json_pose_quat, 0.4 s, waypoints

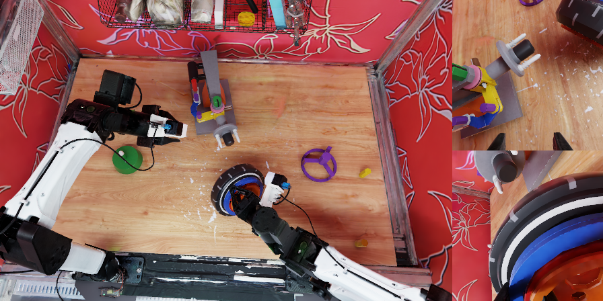R 211 -52 140, 70 56 -43, -12 -51 -85, 25. L 343 112 222, 19 -68 -71, -93 11 -36, 37. Camera 24 -38 890, 38 2 -93, 5 -100 -1
{"right": {"position": [0.211, -0.052, 0.140], "rotation": [0.436, -0.812, 0.239, -0.305], "gripper": 0.025}, "left": {"position": [0.343, 0.112, 0.222], "rotation": [0.143, 0.566, -0.730, 0.355], "gripper": 0.037}}

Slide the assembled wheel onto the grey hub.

{"right": {"position": [0.242, -0.057, 0.182], "rotation": [0.534, -0.690, 0.328, -0.362], "gripper": 0.000}, "left": {"position": [0.343, 0.112, 0.221], "rotation": [0.146, 0.567, -0.731, 0.351], "gripper": 0.038}}
